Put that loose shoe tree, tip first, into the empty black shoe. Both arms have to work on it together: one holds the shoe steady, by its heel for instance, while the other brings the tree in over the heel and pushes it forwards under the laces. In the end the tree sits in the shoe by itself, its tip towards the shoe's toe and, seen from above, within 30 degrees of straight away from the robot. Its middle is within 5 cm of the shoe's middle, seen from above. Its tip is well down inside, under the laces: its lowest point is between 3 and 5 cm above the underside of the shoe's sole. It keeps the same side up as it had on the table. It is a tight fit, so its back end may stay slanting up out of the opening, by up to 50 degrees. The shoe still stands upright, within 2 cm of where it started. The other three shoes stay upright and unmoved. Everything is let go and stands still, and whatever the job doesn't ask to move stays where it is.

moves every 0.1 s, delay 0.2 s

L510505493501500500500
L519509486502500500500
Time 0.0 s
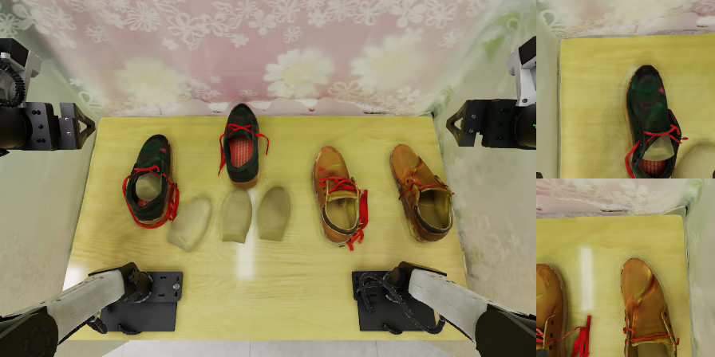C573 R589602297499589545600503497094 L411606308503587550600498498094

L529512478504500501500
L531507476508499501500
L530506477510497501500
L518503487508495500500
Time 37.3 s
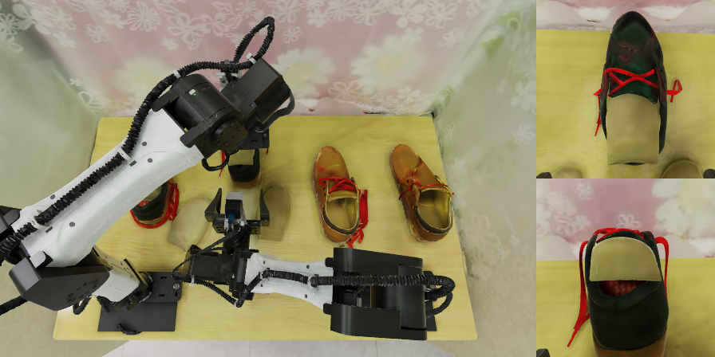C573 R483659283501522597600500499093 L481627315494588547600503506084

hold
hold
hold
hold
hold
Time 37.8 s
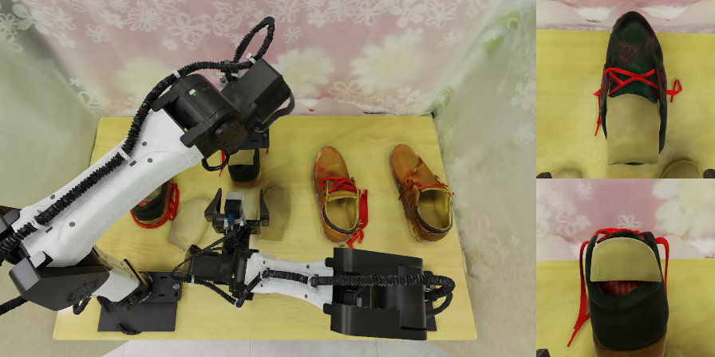C573 R483659283501522597600500499093 L481627315494588547600503506084

hold
hold
hold
hold
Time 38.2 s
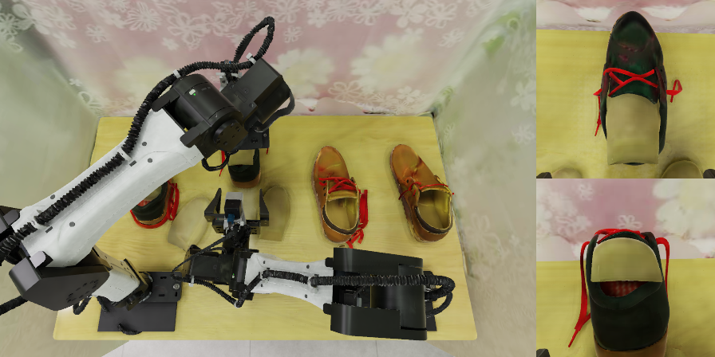C573 R483659283501522597600500499093 L481627315494588547600503506084

done
